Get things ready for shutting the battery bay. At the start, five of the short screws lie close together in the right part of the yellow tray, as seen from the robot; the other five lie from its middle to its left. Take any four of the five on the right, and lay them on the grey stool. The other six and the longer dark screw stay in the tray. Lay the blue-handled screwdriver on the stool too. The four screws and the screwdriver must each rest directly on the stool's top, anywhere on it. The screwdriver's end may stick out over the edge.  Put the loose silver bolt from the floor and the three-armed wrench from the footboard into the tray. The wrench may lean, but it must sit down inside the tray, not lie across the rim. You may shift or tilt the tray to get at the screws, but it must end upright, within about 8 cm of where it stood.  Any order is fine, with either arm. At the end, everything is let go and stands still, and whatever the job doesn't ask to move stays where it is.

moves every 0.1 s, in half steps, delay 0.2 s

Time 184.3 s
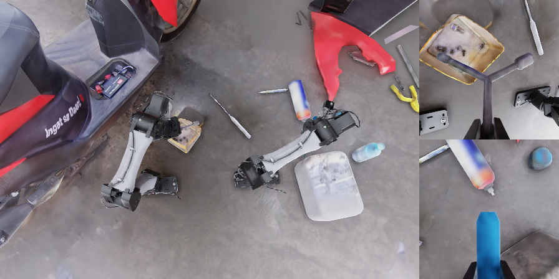C574 R605767331518590540592499460022 L472768328539591513591460513014

R557486446506532500490
R558484442506532500490
R555486442507530498490
R554486438505530497490
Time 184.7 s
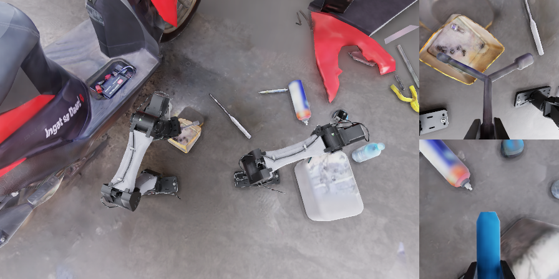C574 R613766320525590535582499443022 L472768328539591513591460513014

R551488435505530497490
R551486438505530497490
R548488433505530494490
R546490429505530494490
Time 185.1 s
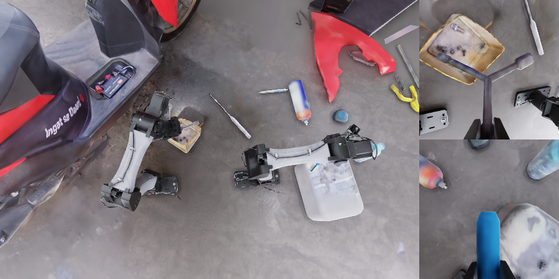C574 R619767308530591530569500428022 L472768328539591513591460513014

R546490426504530493490
R543494423505530491490
R541496419504530490490
R539496415502530489490
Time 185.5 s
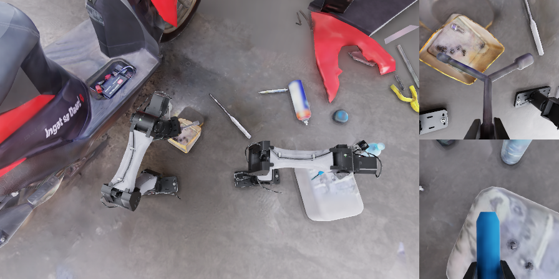C574 R622768296533591524555502417022 L472768328539591513591460513014

R537502415504530490490
R534506418502526491490
R532506427502524491490
R530506438502518491490
